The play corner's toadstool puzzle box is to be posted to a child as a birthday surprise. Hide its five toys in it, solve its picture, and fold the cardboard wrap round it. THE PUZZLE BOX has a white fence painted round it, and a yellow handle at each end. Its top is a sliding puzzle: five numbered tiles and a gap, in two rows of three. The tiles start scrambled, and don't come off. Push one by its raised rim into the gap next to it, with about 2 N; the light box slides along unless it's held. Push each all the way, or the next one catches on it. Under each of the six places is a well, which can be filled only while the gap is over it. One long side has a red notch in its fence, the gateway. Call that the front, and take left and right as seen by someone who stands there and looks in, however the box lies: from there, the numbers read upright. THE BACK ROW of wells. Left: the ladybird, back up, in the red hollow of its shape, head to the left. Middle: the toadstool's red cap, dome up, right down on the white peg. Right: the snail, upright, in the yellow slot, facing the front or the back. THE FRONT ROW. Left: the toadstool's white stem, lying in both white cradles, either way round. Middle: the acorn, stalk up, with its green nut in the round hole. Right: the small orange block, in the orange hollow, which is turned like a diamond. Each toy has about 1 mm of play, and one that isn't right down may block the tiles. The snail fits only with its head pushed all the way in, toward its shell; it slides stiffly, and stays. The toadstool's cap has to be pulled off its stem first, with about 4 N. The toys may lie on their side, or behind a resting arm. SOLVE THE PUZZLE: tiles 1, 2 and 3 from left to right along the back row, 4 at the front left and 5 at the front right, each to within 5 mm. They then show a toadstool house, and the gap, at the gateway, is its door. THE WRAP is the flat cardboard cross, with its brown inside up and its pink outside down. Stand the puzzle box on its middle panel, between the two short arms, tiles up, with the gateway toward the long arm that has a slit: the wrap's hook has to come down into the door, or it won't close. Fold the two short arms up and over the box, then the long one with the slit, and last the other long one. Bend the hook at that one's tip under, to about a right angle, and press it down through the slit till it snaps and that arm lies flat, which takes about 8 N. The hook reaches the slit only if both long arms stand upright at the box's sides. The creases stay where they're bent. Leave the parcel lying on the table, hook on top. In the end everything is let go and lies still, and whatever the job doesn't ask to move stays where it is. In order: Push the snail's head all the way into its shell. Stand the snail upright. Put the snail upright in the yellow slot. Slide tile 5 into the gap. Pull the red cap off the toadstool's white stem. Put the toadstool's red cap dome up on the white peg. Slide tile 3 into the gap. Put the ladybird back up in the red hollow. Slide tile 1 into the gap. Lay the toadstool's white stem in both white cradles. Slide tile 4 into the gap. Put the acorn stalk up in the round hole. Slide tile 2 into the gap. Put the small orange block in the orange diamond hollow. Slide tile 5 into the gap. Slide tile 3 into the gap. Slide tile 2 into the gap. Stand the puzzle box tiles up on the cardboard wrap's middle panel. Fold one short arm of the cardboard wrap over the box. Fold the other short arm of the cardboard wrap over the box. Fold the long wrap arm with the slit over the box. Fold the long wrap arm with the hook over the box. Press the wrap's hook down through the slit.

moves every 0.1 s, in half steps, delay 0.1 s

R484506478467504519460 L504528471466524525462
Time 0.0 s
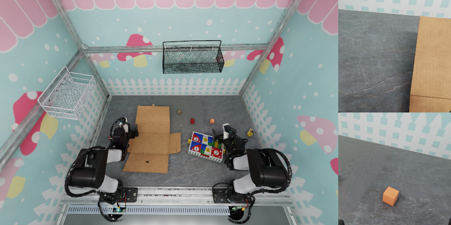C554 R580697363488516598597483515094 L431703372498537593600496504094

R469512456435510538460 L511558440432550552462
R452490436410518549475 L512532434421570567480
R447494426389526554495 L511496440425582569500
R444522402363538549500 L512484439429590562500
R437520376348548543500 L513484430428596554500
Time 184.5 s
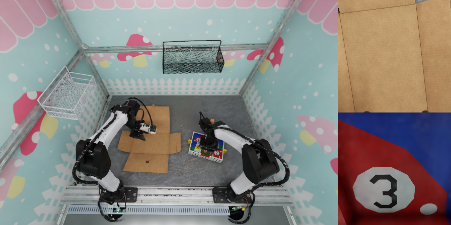C554 R555715331498600492595500469031 L463691345536593494481501402045

hold
R503500495498500499500
R505498491496500498500
R506478492497502496500
R511456492497504494500
R513428498516506488500
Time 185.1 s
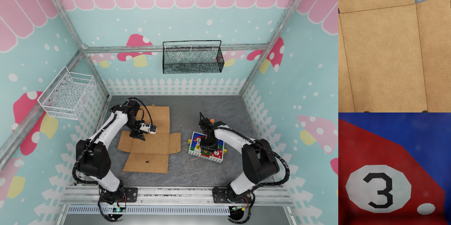C554 R556715329499599489595497469031 L463691345536593494481501402045

R509402509538508484500
R497394496556502484500
R489400483563498488500
R496440482544500490500
R508474493523506492500
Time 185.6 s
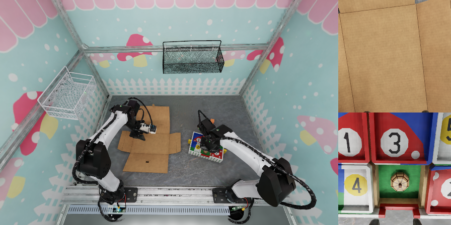C554 R552698326504598519597502474031 L463691345536593494481501402045

R516494508508510493500
R513500509503508495500
R510500507502506496500
R510500507502506496500
R508498506504506497500
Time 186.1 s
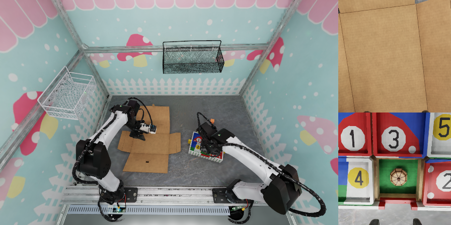C554 R553697326506597522596500472031 L463691345536593494481501402045

R508498506504504497500
R508498506
R506498506
R506498506
R506498506
R506496506
R505496507
R505496507
R505496507
R506496506
R506496506
R506496506
R503496506
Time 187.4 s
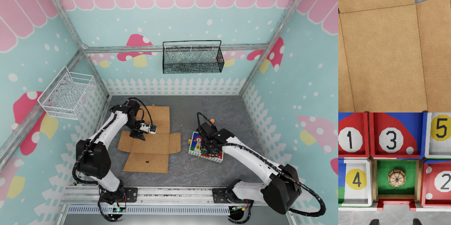C554 R554697326507597522596499471031 L463691345536593494481501402045

R504496505
R504496505
R504496505
R504496505
R504496505
R530510507499498502495
R556522510495494504495
R566528508494488508490
R546542504497488510490
R524556506500490509490
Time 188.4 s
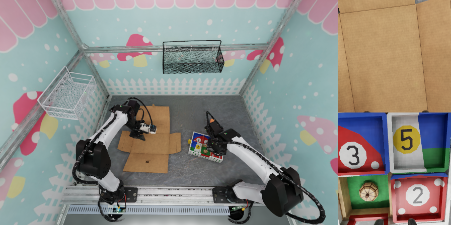C554 R566702327509598518594497466019 L463691345536593494481501402045

R505552503500492509491
R495534502501494507492
R486518506501494507494
R483516502497496505495
R482516495494494506500
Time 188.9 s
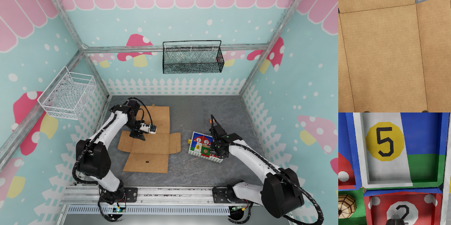C554 R569709326509598516594497467000 L463691345536593494481501402045

R485518490493496505500
R482518486490496506500
R481522481487494507500
R475528480485496510500
R468532479484498514500
R442534490485498515500
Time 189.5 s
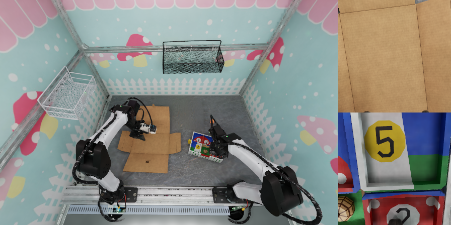C554 R569710326509598516594496467000 L463691345536593494481501402045

R414534499486498518500
R421532499488498518500
R427530497487500516500
R434536492485500510500
R436536493485498508500
